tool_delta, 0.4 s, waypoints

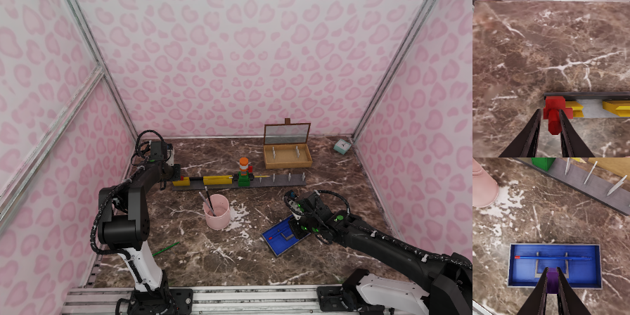R 199 793 349, -27 86 43, 86 1 51, 14. L -275 798 567, 0 85 52, 100 -2 3, 29. Camera 883, -1 77 63, 100 1 0

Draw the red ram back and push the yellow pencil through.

R524500510500457500486 L493481499506497498499
